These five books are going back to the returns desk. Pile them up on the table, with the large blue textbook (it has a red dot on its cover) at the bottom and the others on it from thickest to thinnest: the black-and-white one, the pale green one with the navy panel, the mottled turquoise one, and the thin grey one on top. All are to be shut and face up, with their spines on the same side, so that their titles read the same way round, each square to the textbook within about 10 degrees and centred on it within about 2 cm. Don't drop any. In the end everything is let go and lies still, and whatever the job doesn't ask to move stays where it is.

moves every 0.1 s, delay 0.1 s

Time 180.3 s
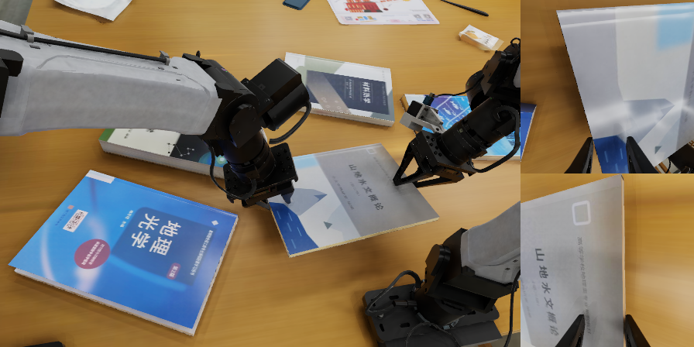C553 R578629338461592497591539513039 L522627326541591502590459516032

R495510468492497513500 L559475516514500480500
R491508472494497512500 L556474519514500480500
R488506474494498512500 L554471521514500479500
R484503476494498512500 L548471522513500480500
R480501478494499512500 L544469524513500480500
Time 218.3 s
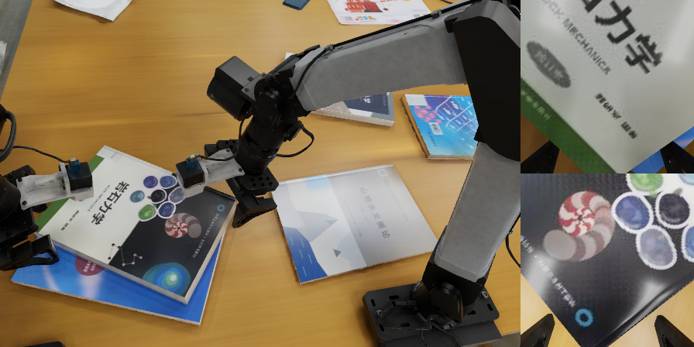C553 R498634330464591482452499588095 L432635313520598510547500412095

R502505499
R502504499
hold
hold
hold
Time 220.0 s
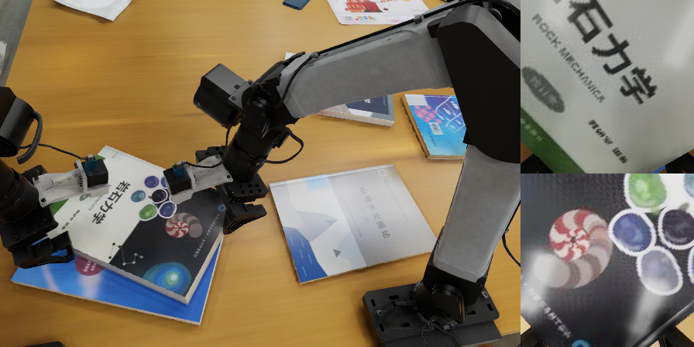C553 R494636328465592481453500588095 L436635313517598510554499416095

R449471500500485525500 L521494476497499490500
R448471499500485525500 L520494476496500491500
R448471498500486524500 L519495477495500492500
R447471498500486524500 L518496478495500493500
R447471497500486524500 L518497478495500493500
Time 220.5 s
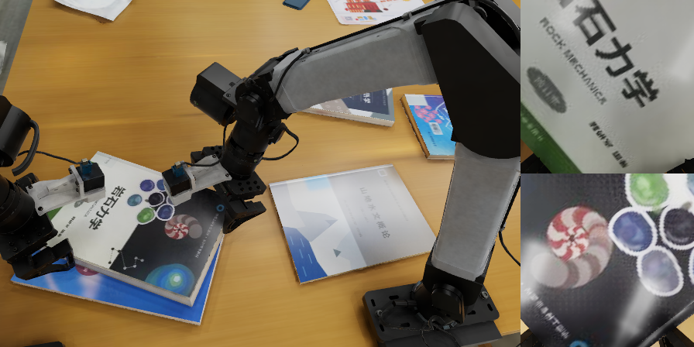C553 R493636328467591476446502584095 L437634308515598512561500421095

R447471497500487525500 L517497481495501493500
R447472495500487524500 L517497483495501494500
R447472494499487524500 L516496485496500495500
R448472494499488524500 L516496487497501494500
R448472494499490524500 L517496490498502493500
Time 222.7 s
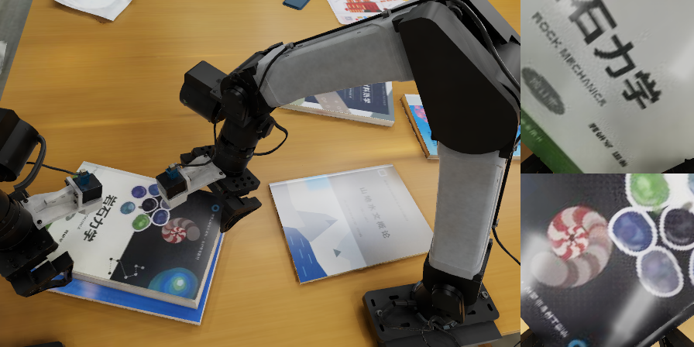C553 R491636328470591472438503578095 L436634303509599509568500426095

R438462490498490530500 L523490512507506487500
R438462490498490530500 L523490512507506487500
R438462490498491530500 L523490512507506487500
R438462490498491530500 L523490512507506487500
R438462490498490530500 L523490512507506487500
R439462490498490530500 L523490512507506487500
R438462490498490530500 L523490512507506487500
R438461490498491530500 L523490512507506487500
R439462490498491530500 L523490512507506487500
R500500500500500500500 L500500500500500500500
hold
R498499499
R498499499
R498499499
R498499499
R498499499
R498499499
R498499499
R502499502 L497499497
R506498506 L493499493
R510497509 L489498490
R514496512 L486497488
R512484510 L488486490
R509473506 L492477492
R506458501 L496464494
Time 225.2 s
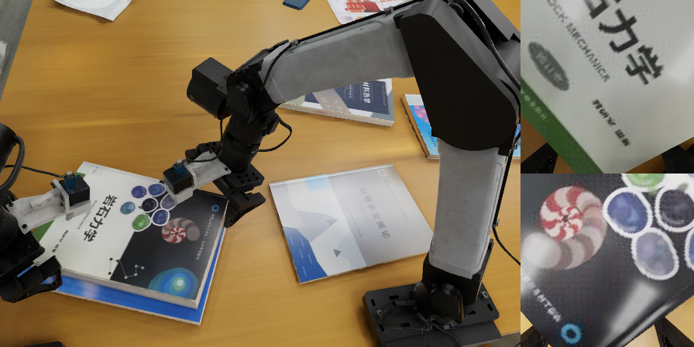C553 R494636330470591472438503578095 L434632300511599509567499426095

R503444502 L496453499
R502452502 L496464498
R505467499 L496480494
R509484497 L495494490496499502500
R509490497498500498500 L495497493498499502500
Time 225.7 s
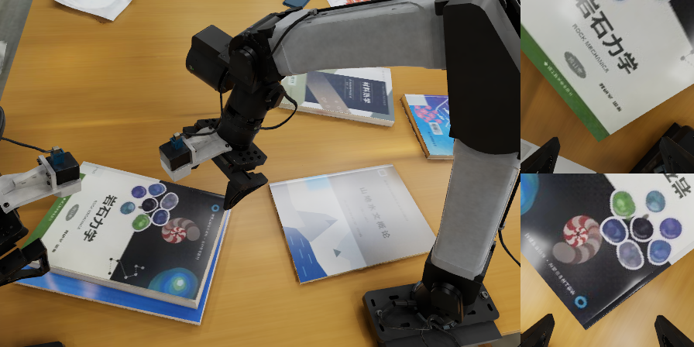C553 R493625331468591473438501578095 L434621300512599510567499426095

R506490499 L495496497
R505490500 L495496499
R503490501 L496496500
R501490501 L497497501
R499492502 L497497502
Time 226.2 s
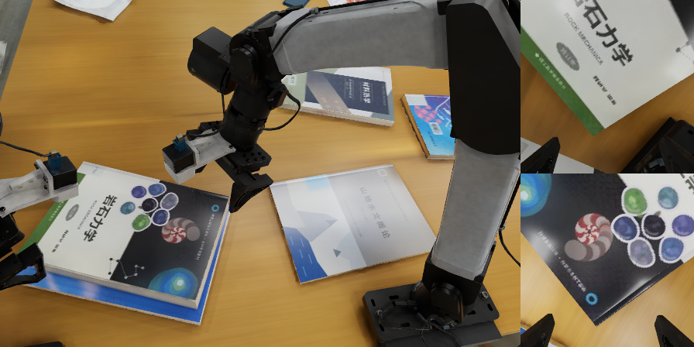C553 R494623330470591472437503578095 L433621299511599509567499426095

R499495502 L497498502
L498499502
hold
hold
hold
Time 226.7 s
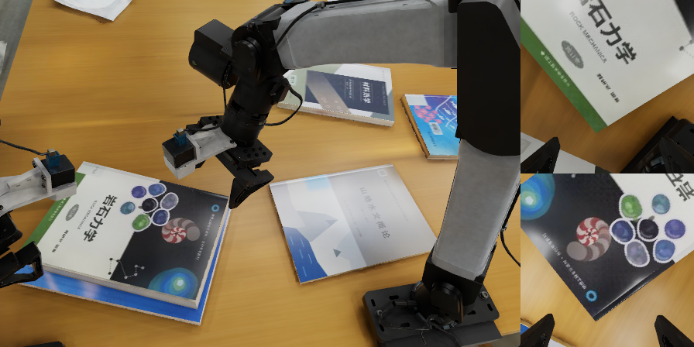C553 R494622330469591472437502578095 L433620299510599509567500426095

hold
R500502509500505499500 L501498504500501499500
R501503517500510497500 L503496508
R502504530501518495500 L504494514500502498500
R504508538501523493500 L506494517500503497500
R507513543501527491500 L507495520501504496500
R509518545501528489500 L508494521501504495500
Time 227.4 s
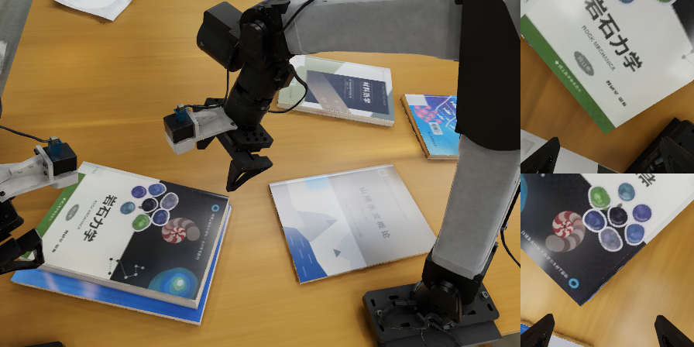C553 R494620341465591479452502588095 L433618304510599510566501425095

R510518546501529489500 L509495522501504495500
R511517546502530490500 L509494522501504494500
R513516546502530490500 L509495522502504494500
R514516547502531491500 L509496522502504494500
R515516547502531491500 L510497522502504494500
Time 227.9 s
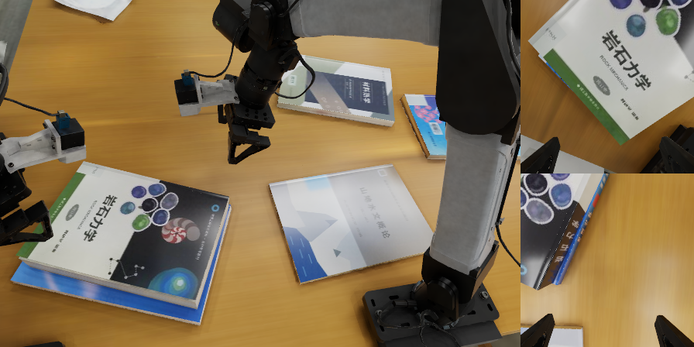C553 R499621357468594492485504599095 L435615313515598511562500422095

R517517547502531492500 L510497523501504494500
R519517546502531492500 L510497523501503494500
R519516547502530492500 L509497524501503494500
R520516546503530493500 L509499523502503494500
R522515546503531493500 L509499523502504494500
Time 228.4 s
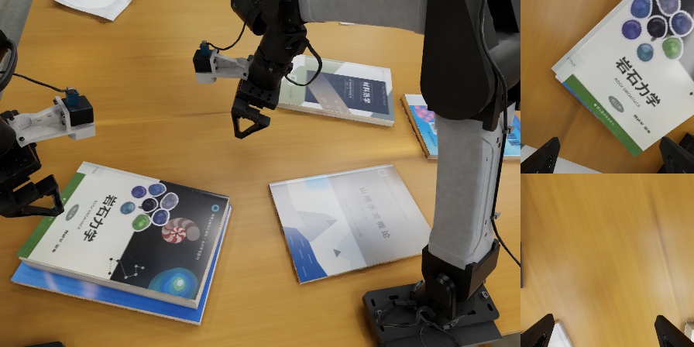C553 R506623373473596504521502598095 L437613322519597512559499420095

R525516543502531493500 L509500523501504494500
R525516544503531494500 L509500523501504494500
R527516543503531494500 L509501523501504494500
R528516543503531494500 L509501523502504494500
R529515543504531495500 L509502523502504494500
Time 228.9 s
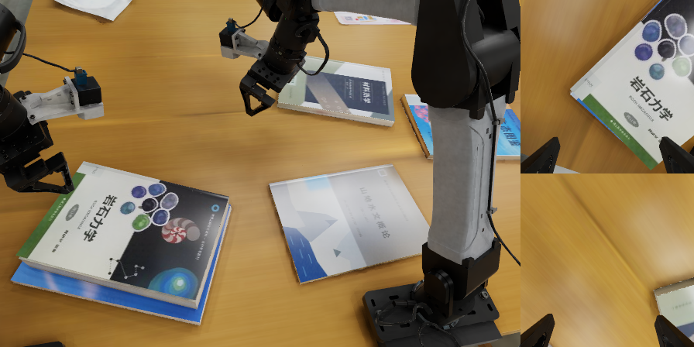C553 R515624388480597514554499584095 L438613330523597512556498417095

R531515542504531495500 L509502524502504494500
R533515540504532495500 L509503524501504494500
R533515541505532496500 L509503524501504494500
R534515540505532496500 L509504523501504494500
R536514539505531496500 L509505522501504494500
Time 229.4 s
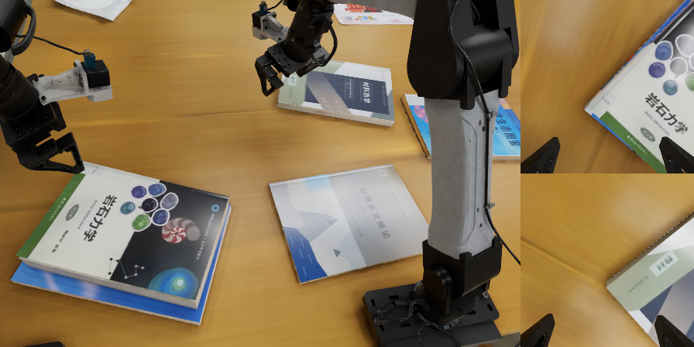C553 R527625401489597522580495559095 L440613339527595514552498415095

R537514539506531496500 L509506522502504494500
R538514537506531496500 L509506523502504494500
R540514535507531496500 L508507523502504494500
R540514535507532497500 L508507524501504494500
R542513534507532497500 L508508524501504494500
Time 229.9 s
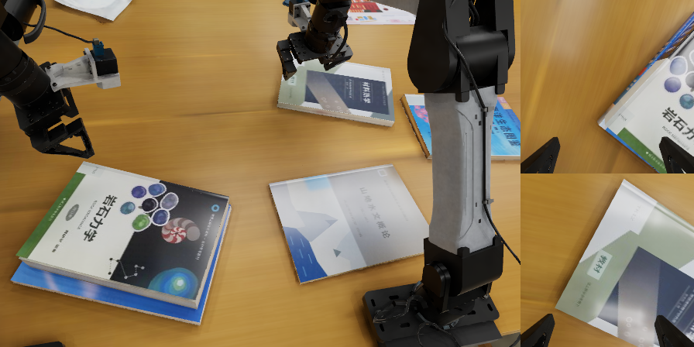C553 R541626412499596529596493527095 L441614347530594515549498413095

R543512535508532497500 L509508523501504494500
R544512533508531496500 L509509522502504494500
R545513531508531496500 L509509522502504494500
R546513528508531496500 L508510522502504494500
R547513527509532497500 L508511523501504493500
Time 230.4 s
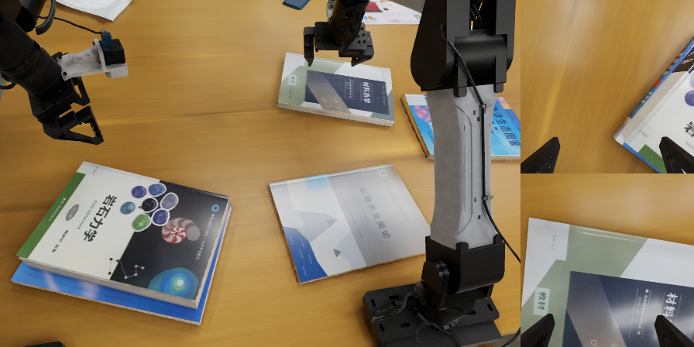C553 R556627423510594534599492492095 L443616356534593516545499411095

R549513525509532497500 L508512522501504493500
R550512525510532496500 L508512522501504494500
R550512524510531496500 L509513521501504494500
R547512521510529496500 L509512520501504494500
R536511517508523496500 L508511514501503494500
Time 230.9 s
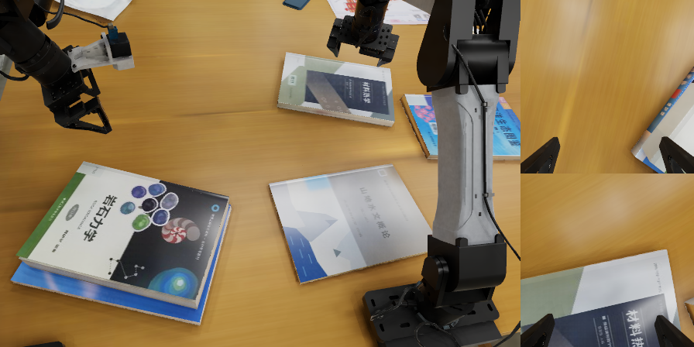C553 R573627429522591536590495458095 L444619365538591517541500409095

R532511514507520496500 L507511511501503494500
R529511513507518495500 L506510510500502495500
R527511511506517495500 L506510511500502495500
R524512510506515495500 L506510510500502495500
R521512510505513495500 L506510507500502495500
